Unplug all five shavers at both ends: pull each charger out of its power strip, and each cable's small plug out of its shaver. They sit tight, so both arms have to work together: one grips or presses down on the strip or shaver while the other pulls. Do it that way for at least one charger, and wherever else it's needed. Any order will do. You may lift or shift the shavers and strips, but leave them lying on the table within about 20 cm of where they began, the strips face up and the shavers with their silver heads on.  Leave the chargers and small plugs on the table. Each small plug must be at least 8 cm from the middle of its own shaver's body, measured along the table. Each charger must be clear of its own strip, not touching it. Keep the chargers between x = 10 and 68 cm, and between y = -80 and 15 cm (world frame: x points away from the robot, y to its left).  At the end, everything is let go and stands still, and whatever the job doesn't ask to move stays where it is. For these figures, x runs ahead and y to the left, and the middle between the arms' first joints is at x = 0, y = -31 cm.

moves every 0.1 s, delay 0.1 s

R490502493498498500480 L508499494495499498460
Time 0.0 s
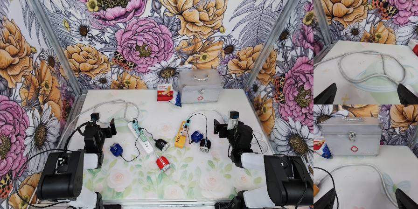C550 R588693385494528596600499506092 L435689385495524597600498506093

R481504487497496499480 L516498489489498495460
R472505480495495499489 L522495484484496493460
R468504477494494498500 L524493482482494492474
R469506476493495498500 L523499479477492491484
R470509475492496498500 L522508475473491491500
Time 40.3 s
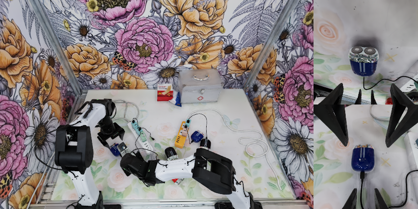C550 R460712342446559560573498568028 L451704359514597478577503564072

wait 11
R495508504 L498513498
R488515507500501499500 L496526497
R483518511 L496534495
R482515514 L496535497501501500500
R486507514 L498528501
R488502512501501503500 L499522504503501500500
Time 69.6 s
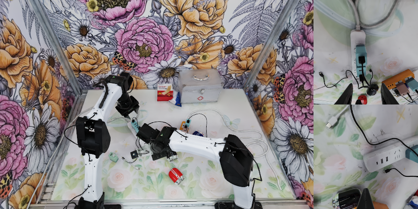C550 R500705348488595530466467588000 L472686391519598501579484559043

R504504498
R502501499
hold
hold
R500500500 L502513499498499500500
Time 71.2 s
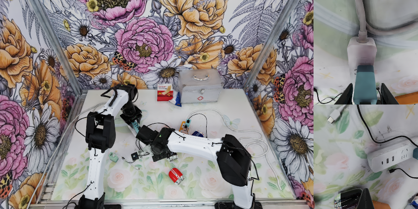C550 R501706348489595530465468588000 L473709390515598485580497560026

R498498501 L500501499500499501475
R498498501 L500501499499499501475
R498498501 L500501498499499501475
L506498490
L512495482
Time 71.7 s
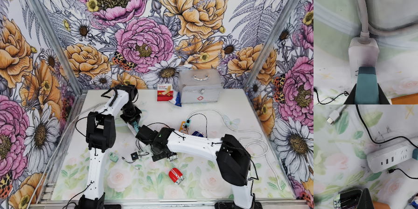C550 R500706348489595530465468588000 L473709390515598485580497560026

L520493470
L527492461
R497506505 L529493457
R493512510 L529493459
R491517513 L524496465
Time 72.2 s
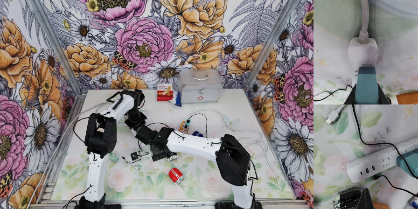C550 R499707349490595530465468588000 L482709377512598484581499558026

R490519517 L521498469501497499490
R493518514 L513497480501497499490
R495516510 L508497488501497499490
R497515506 L503497494
R499517503 L502497495
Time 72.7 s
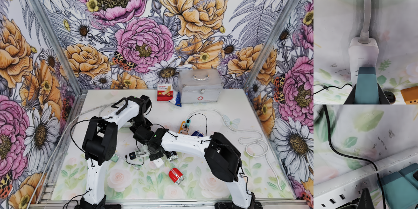C550 R496714353489595531465468588000 L487709371512598485580499559026

R504519500499499499500 L502497495
R506518498497499498500 L502497495
R507515498497499498500 L501497495
R507515497497499497500 L502497495
R507515498497499498500 L502497495
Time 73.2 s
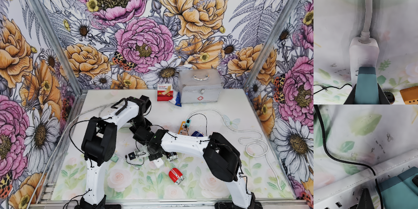C550 R496715353488594531465467588000 L487709371513598487580498561026

R507515498497499498500 L501497496
R507515498497500498500 L502497496
R507515498497500498500 L502497496
R512522493494500495500 L502497496
R516527489492499492500 L501497496
R519531486491499491500 L501497496
R521534484490499490500 L501497497
R522536483489499489500 L501498497
R522536483489499489500 L501497497
R524539482488499488500 L501498497
R525541481487499487500 L501498497
R526543480487499487500 L501498497
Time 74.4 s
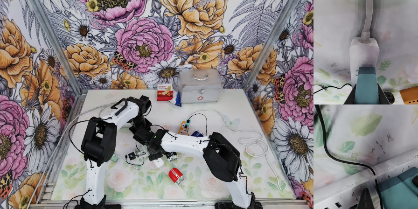C550 R496715353488594531464467587000 L486709371513598487579498561026

R527546478486499486500 L501498497
R528548477486499486500 L501498497
R529548477486499486500 L501498497
R529548477486499486500 L501498497
R528548477486499486500 L501498497
R528548477486499486500 L501498497
R528548477486499486500 L501498497
R528548477486499486500 L501498497
R528548477486499486500 L501498497
R528548477486499486500 L501498497
R528548477486499486500 L501498497
R528548477486499486500 L501483500
R528548477486499486500 L501469503
R529548477486499486500 L500456505
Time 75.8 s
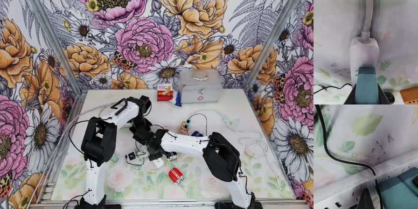C550 R495715353488595531464467587000 L486708371512598487579499561026

R529549478486499486500 L499448507
R530552476485499485500 L499457506499500497490
R528548478487499486500 L494480503
R528548478487499486500 L489498502
R529548478487499486500 L490502506
